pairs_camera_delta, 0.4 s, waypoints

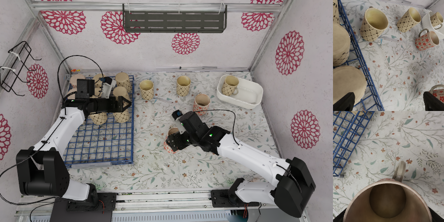R 39 115 834, -49 12 86, 79 -34 50, 81. L -200 -33 864, 59 -8 80, 81 2 -59, 91. Camera 913, 1 -52 -85

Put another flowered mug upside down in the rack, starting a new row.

R: position x=-27 y=-63 z=-22 rotation rx=-5.1 ry=-16.3 rz=+18.2 grip=-41 | L: position x=+20 y=+6 z=-21 rotation rx=-7.0 ry=+12.8 rz=-10.9 grip=+1
